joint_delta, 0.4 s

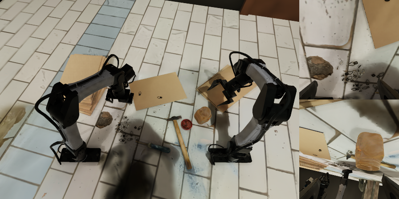R joints -6 100 77 -80 -34 49, 276 -314 142, -13 58 -80, -87 -45 -19, 91. L joints -37 104 81 -69 0 -29, 261 184 109, -1 1 -100, -13 -99 -1, 91. Camera -199 27 932, 50 0 -86, 0 -100 0

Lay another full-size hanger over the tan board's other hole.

done
